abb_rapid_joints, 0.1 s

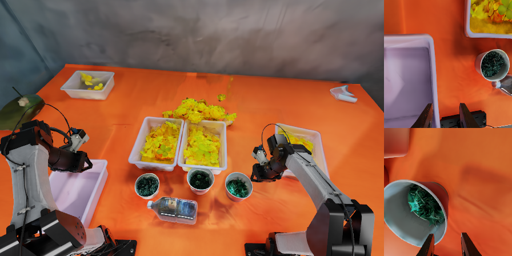R joints -1 82 63 -66 -13 -9, 255 -275 127, 8 23 -97, 16 -96 -21, 33. L joints 33 78 85 -87 19 35, 231 399 245, 32 -18 -93, -8 -98 16, 33. Camera -88 15 834, 66 -1 -75, 2 -100 3
T_ROB_R: MoveAbsJ [-0.7,82.1,62.8,-65.9,-13.2,-8.7], vmax, fine, tool0;
T_ROB_R: g_MoveTo 32.8;
T_ROB_L: MoveAbsJ [33.3,77.9,85.0,-87.1,18.6,34.7], vmax, fine, tool0;
T_ROB_L: g_MoveTo 32.5;

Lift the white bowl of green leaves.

T_ROB_R: MoveAbsJ [-1.2,79.9,60.7,-65.2,-14.8,-9.6], vmax, fine, tool0;
T_ROB_R: g_MoveTo 31.8;
T_ROB_L: g_MoveTo 32.1;
